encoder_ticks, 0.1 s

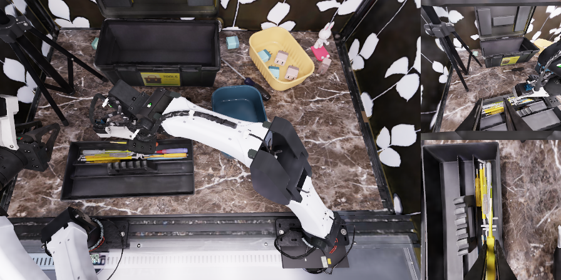R joints 61 132 116 -50 -11 -27, 238 185 90, 2 44 -90, 100 -2 2, 13. L joints 45 33 47 -55 47 32, 208 331 253, 87 -16 -47, -18 -98 1, 35. Camera 0 0 700, 38 -3 -93, -1 -100 3
2739,3547,3366,1476,1922,1746,13,2558,2425,2582,1423,2577,2417,35

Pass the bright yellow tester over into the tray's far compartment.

2738,3564,3362,1478,1916,1734,0,2561,2404,2554,1436,2576,2421,36
